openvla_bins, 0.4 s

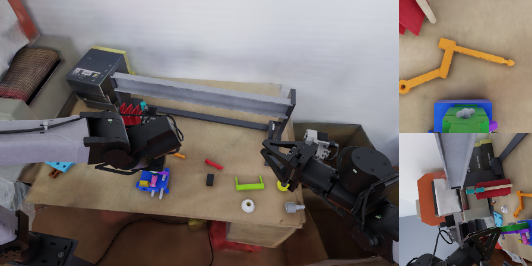R 151 34 542, -73 -46 50, 4 71 71, 25. L -124 60 642, 6 11 99, 99 11 -7, 37. Camera 673, 0 -58 -81

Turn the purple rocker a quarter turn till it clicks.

128 128 128 128 128 128 71 122 126 110 126 124 128 104
